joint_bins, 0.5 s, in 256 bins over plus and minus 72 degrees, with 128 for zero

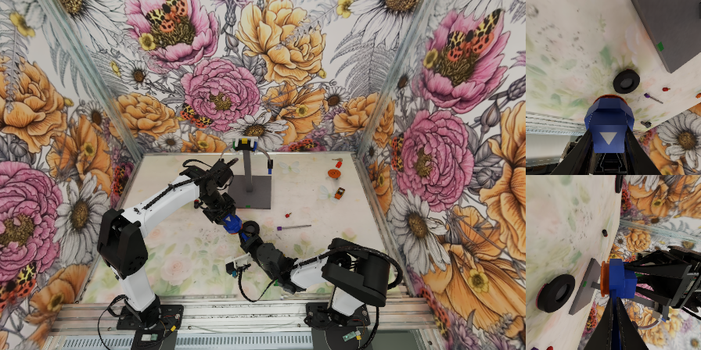R joints 64 90 22 54 25 -96, 232 10 124, 77 60 -20, 2 29 96, 7. L joints -33 105 91 -70 16 -74, 279 60 141, -5 -30 -95, 64 -74 20, 38. Camera -140 -58 887, 64 -1 -77, -1 -100 0

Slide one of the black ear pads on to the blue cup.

121 119 131 101 107 148 0 129 128 135 116 128 130 136
